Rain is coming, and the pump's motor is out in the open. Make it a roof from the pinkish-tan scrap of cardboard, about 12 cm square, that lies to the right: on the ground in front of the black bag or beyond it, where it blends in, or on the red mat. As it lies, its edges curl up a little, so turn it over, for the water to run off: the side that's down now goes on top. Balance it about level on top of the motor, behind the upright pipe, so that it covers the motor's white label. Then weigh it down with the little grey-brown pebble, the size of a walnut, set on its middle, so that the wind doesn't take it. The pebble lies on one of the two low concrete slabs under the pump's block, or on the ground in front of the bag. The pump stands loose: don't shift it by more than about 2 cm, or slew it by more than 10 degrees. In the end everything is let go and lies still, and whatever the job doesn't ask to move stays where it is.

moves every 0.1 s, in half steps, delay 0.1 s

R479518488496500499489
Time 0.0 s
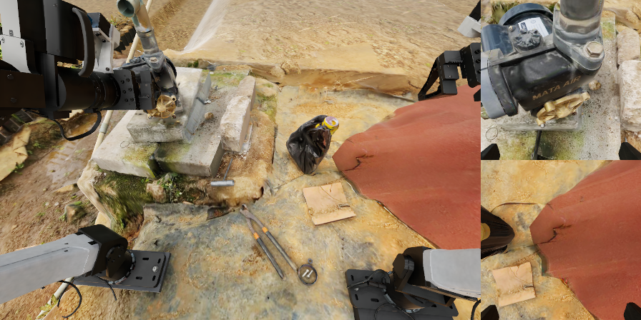C550 R595560338505588546600499491094 L449559348507556583600499493094

R460536474489500496489
R443552461485500495494
R460532467491504496500
R469532468492506493489
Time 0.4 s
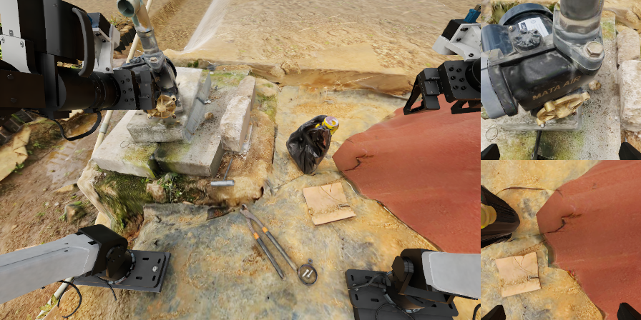C550 R587567334504592540600497496084 L449559348507556583600499493094

R465538469492504489489
R451552461487500488494
R467536470492502491500
R474534473496504489489
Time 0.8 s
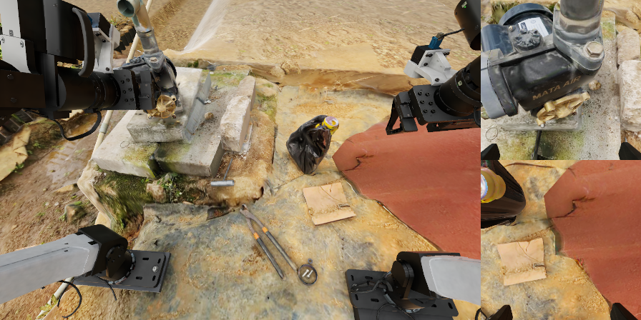C550 R580574330506594535600493500074 L449559348507556583600499493094

R469538470495500485489
R455550462492494481494
R472536471495498485500
R476536474498498482490
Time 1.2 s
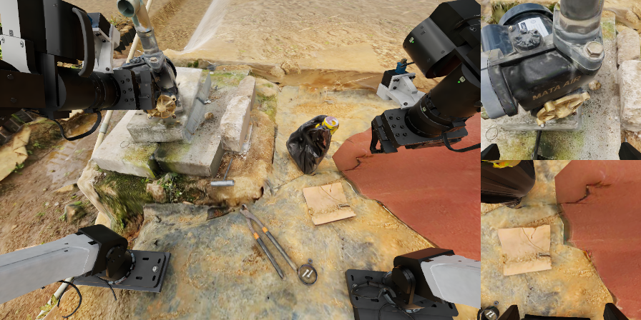C550 R571582324511595530599486509064 L449559348507556583600499493094

R472540473500494480490
R462548467497488476494
R462550465499486474491
R465552469502486469491
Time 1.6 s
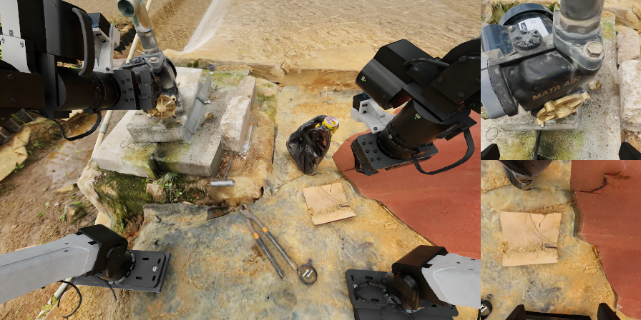C550 R563590318517594529595477520051 L449559348507556583600499493094

R477544476503490473495
R477544478504488469492
R475546479507486464492
R470552474507480458490
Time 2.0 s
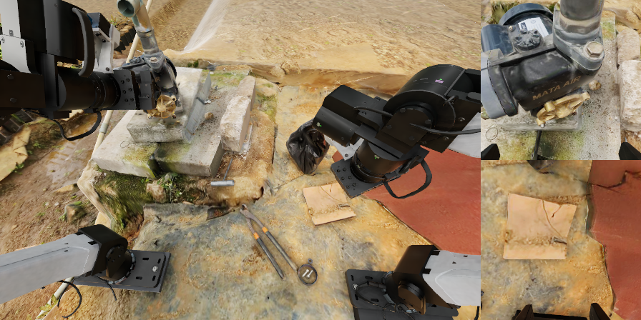C550 R557597314525592531589466530041 L449559348507556583600499493094

R472556475509480455494
R480548482513482456493
R481544486517482456500
R483542487521480455500
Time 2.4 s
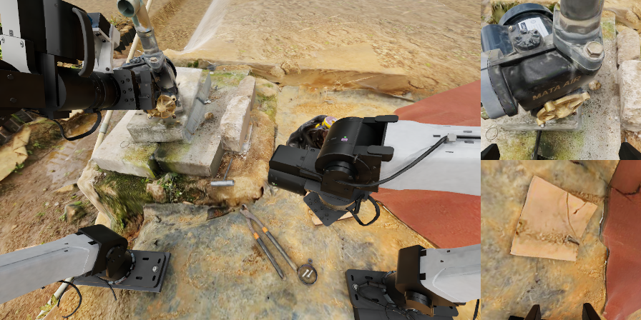C550 R548609308539584537572447544030 L449559348507556583600499493094

R485542489523480454500
R499524496520488467500
R502518502520490469500
R505512503521490471500
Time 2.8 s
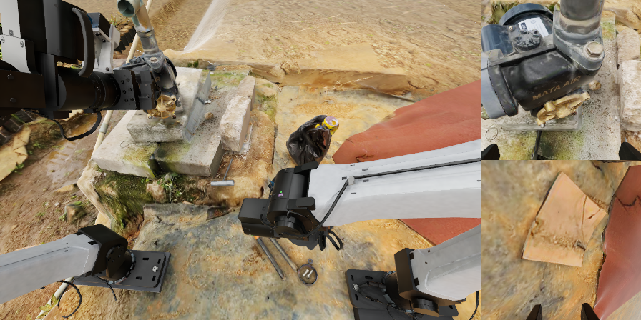C550 R544617305548574547558433547030 L449559348507556583600499493094

R504516499518488468500
R506508501515490474500
R511504504514492477500
R513500505514492479500
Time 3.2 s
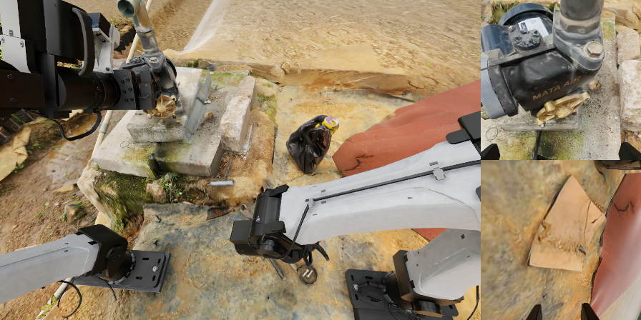C550 R543621304553567553548425546030 L449559348507556583600499493094

R513504503513492475500
R513504503513492475500
R513502503513492475500
R511500504514492477500
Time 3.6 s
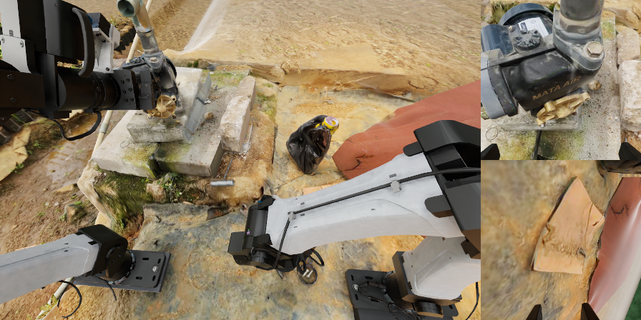C550 R542625304556561556541421545030 L449559348507556583600499493094

R511496504512492479500
R511490506511494483500
R511484506509494486500
R512482508508496488500
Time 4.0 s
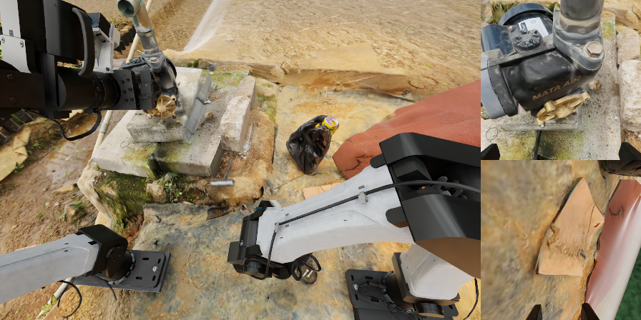C550 R542626303557557559537418544030 L449559348507556583600499493094

R513482505506496489500
R513484505505496487500
R513484505505496487500
R513482505505496487500
R513482505505496487500
R513482505505496487500
R515482505505496487500
R515482505505496487500
R515484503505496487500
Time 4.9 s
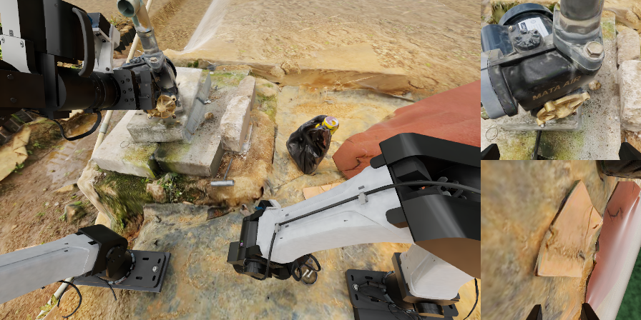C550 R542626304557557560537418543030 L449559348507556583600499493094

R515484503503496487500
R515486503503498487500
R517486503503498487500
R517486503503498487500
R517486503503498487500
R517486503503498487500
R516486501503498487500
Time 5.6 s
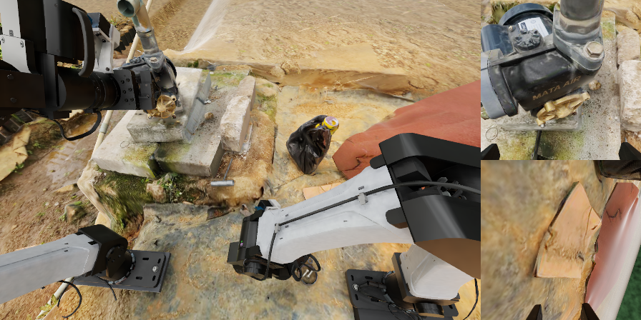C550 R542626304557556560537417542030 L449559348507556583600499493094

R515486501501498487500
R512490500500498492500
R508492500501498494500
R508494500501498494500
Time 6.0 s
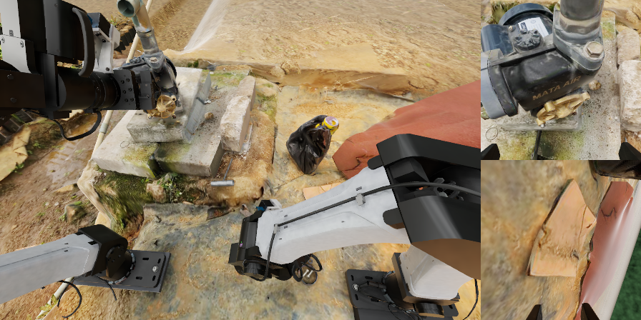C550 R543625304558554561535416542030 L449559348507556583600499493094

R508494500501498494500
R508494500501498494500
R508506500501486494500
R510518500501474494500
R506530501499468496500
R495534503498470502500
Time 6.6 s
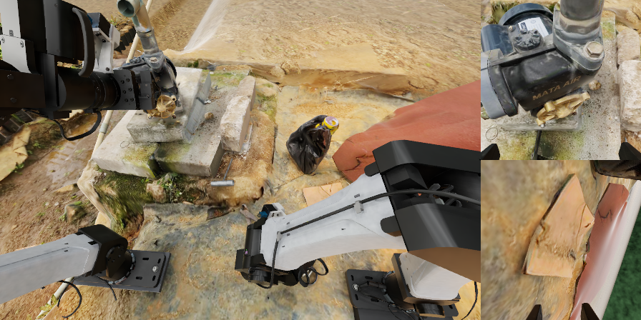C550 R547627304556550566525414544030 L449559348507556583600499493094

R483538508500478508500
R482540510500486510500
R484538510500492508500
R487534507499494506500
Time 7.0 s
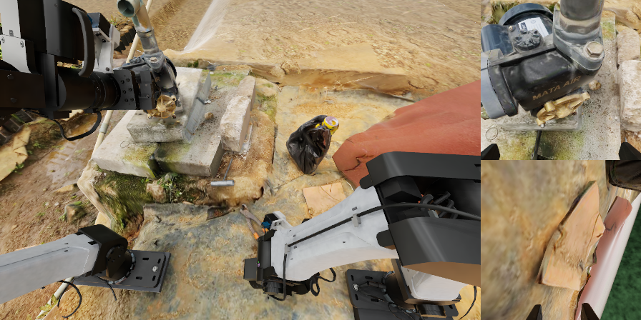C550 R547632304550551570523414546030 L449559348507556583600499493094

R491526506
R493516508
R498510511
R501508516
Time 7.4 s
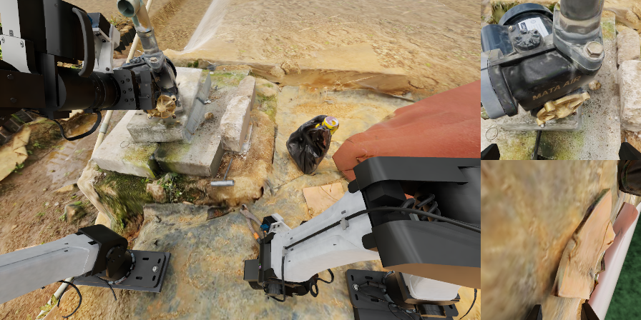C550 R546635305548552571523414546030 L449559348507556583600499493094

R506508521
R509508525
R507508525
R503508526497500507500
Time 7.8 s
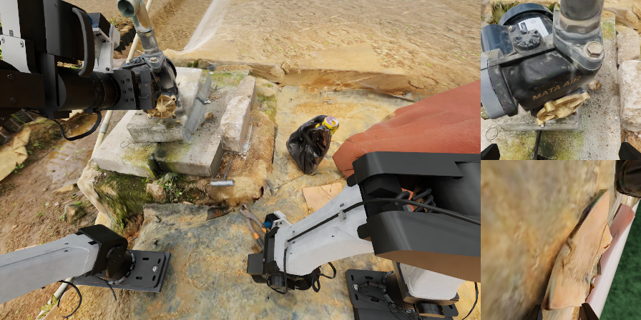C550 R548636308548550572521413546030 L449559348507556583600499493094

R503508524497500507500
R503506524497500507500
R499506516495500507500
R499506516495500507500
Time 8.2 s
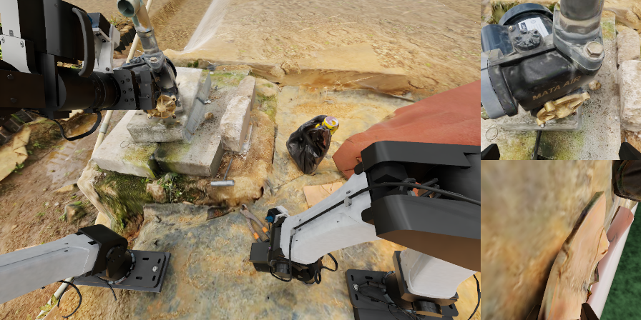C550 R550636311548549572521413545030 L449559348507556583600499493094

R497506517495500507500
R500506518497500507500
R497504517497500507500
R497504515497500507500
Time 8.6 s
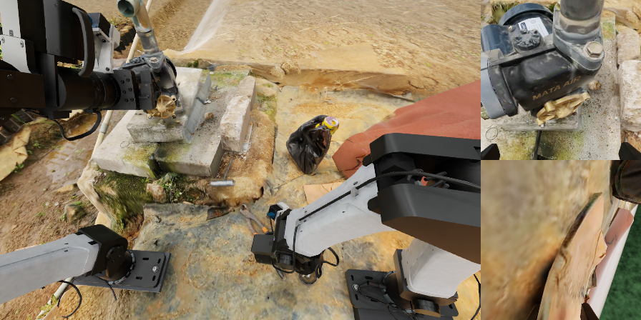C550 R551636314548549572520413546030 L449559348507556583600499493094

R494504509498500509500
R493504508498502509500
R493504504498502509500
R493504504498502509500
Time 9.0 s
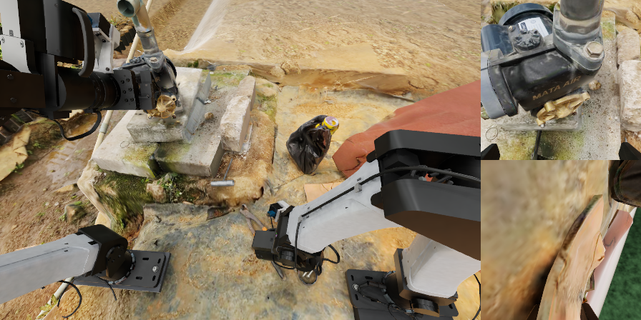C550 R551636315548549572519414546030 L449559348507556583600499493094

R493504504498502509500
R495504503498502509500
R493504504498502509500
R493504504498502511500
R495504503498502511500
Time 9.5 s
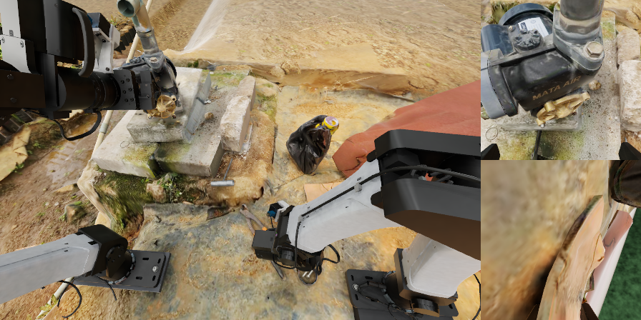C550 R551636315548550572519414547030 L449559348507556583600499493094

R495504503498502511500
R494504501498502509500
R492504502498502509500
R492504502498502509500
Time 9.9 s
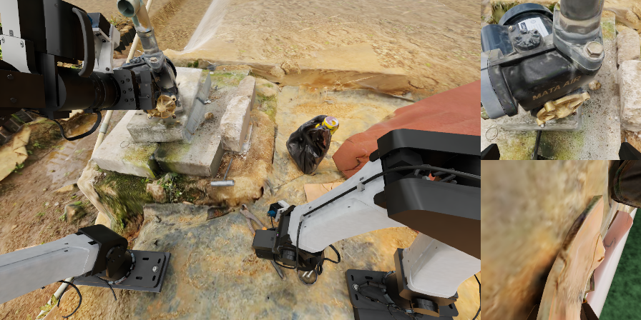C550 R551636315548550572520414547030 L449559348507556583600499493094

R492504502498502509500
R494504501498502509500
R494504501498502509500
R494504501498502509500
R494504501497502507500
R494504501497502507500
R494504501497504507500
R494504501497504507500
R494504501497504507500
R494504501497504507500
R494504501497504507500
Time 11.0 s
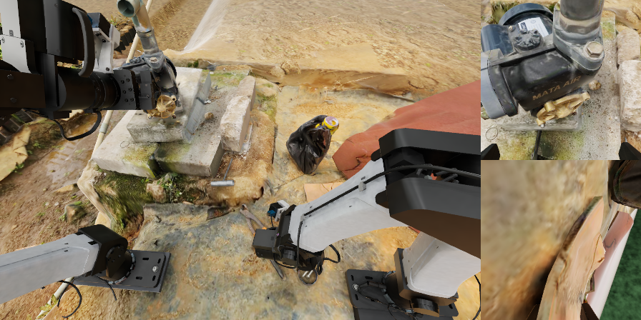C550 R551636315548550572520414547030 L449559348507556583600499493094

R494504499499502506500
R494504499499502506500
R494504499499502506500
R487502495499502506500
R478498490499502506500
R475498489499502506500
R481498488
